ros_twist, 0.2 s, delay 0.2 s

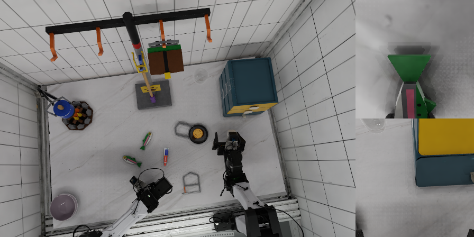R 383 -321 73, 88 -12 -46, -13 -99 1, 94. L 167 52 17, 0 1 -100, 70 -72 -1, 27. Camera 283 -74 1164, 19 -3 -98, -14 -99 0

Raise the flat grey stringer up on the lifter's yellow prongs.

right_twist: {linear: {x: 0.000, y: 0.000, z: 0.000}, angular: {x: 0.00, y: 0.00, z: 0.00}}
right_gripper: {position: 0.094}
left_twist: {linear: {x: -0.001, y: 0.001, z: 0.002}, angular: {x: 0.00, y: 0.00, z: 0.00}}
left_gripper: {position: 0.017}
